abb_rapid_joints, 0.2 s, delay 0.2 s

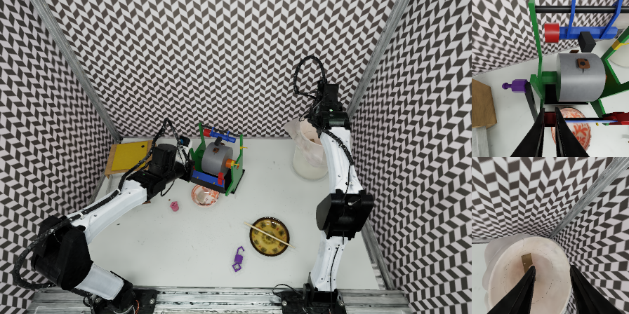R joints -2 116 128 -44 23 -16, 556 -392 337, 75 -43 -50, -21 -88 43, 50. L joints -25 89 66 -12 -2 -1, 428 118 200, 76 -31 -58, -37 -93 0, 15. Camera -103 -68 887, 63 2 -78, 1 -100 -1
T_ROB_R: MoveAbsJ [-2.4,116.3,128.1,-43.6,23.4,-15.6], vmax, fine, tool0;
T_ROB_R: g_MoveTo 50.2;
T_ROB_L: MoveAbsJ [-24.9,89.3,66.4,-11.7,-2.3,-1.4], vmax, fine, tool0;
T_ROB_L: g_MoveTo 15.4;

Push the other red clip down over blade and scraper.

T_ROB_R: g_MoveTo 51.3;
T_ROB_L: MoveAbsJ [-24.9,91.5,64.8,-14.8,-2.2,-1.5], vmax, fine, tool0;
T_ROB_L: g_MoveTo 0.0;
